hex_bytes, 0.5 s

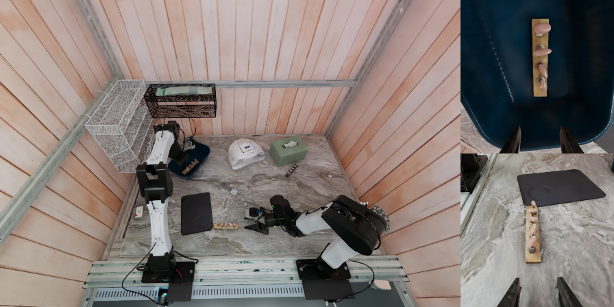R 72 834 292, -88 47 5, 6 0 100, 36. L -258 772 585, 5 100 7, 78 0 -62, 38. Camera 871, 0 77 64, 100 0 0

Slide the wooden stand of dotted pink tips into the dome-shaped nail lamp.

8088037FC7FE7F67FA9AA800800800800800800957
